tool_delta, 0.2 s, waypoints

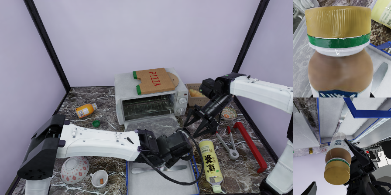R 166 503 378, -70 60 -40, 31 -24 -92, 63. L 85 575 340, 31 74 59, 64 29 -71, 50. Camera 684, -1 66 75, 100 2 0

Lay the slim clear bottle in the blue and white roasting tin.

R513497450507511480501 L496505498496495494459
